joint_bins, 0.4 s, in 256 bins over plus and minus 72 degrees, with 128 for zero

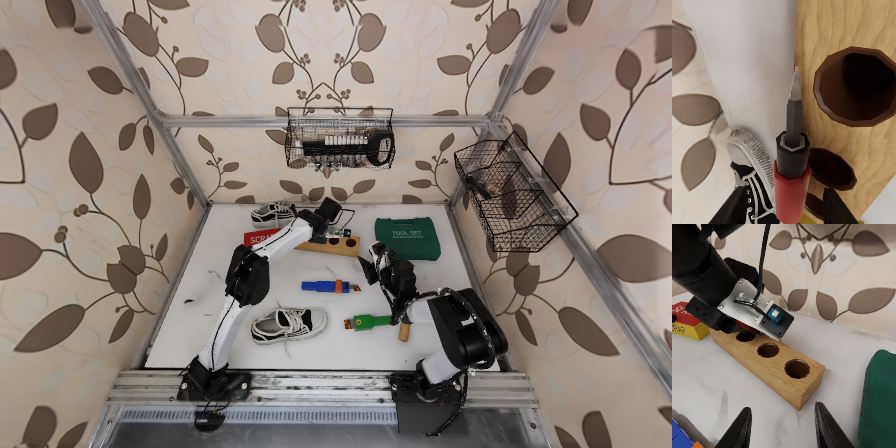R joints 16 90 22 56 -15 -4, 370 -147 137, 83 52 -20, 53 -85 0, 43. L joints -36 140 126 -48 -24 66, 515 24 95, 58 8 -81, -81 13 -57, 47. Camera -123 -57 912, 63 1 -77, 1 -100 -1

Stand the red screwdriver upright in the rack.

128 128 128 128 128 128 117 128 128 128 128 128 128 132
